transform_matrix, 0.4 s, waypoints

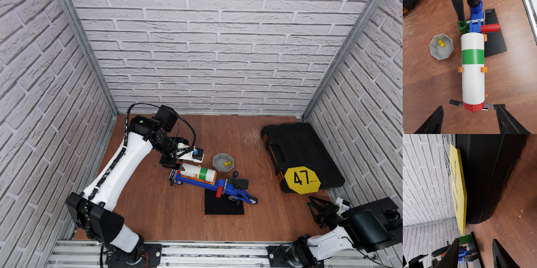R 188 -404 77, 85 40 -33, -31 -13 -94, 39. L 267 120 258, 10 -46 -88, -94 25 -23, 61. Camera -115 66 891, 63 -1 -78, 1 -100 2
right matrix: 0.418 -0.309 0.854 0.188 -0.908 -0.129 0.398 -0.404 -0.013 -0.942 -0.334 0.077; gripper: 0.039
left matrix: -0.329 -0.939 0.099 0.267 -0.854 0.251 -0.455 0.120 0.403 -0.234 -0.885 0.258; gripper: 0.061

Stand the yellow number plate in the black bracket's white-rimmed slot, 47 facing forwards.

right matrix: 0.403 -0.286 0.870 0.190 -0.915 -0.105 0.389 -0.399 -0.020 -0.952 -0.304 0.080; gripper: 0.038
left matrix: -0.329 -0.939 0.099 0.268 -0.854 0.251 -0.455 0.120 0.403 -0.234 -0.885 0.258; gripper: 0.062
